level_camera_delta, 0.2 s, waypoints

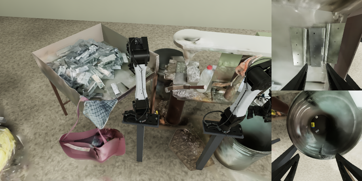R 718 912 641, 3 99 14, 97 1 -25, 94. L 17 872 991, 16 99 5, 73 -8 -67, 49. Camera 909, 0 72 69, 100 0 0

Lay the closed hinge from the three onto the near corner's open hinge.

R500500500500500500501 L496506501498499500499
